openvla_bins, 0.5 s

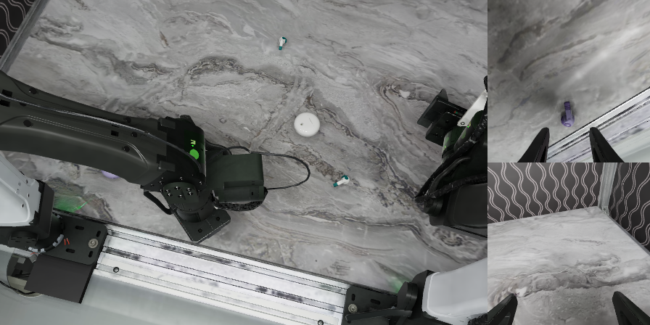R 386 -96 727, 40 -66 63, 90 43 -12, 90. L -73 97 708, 0 41 91, 58 74 -33, 38. Camera 723, -1 -41 -91

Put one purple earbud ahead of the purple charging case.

128 128 128 128 128 128 255 128 132 136 128 128 128 107
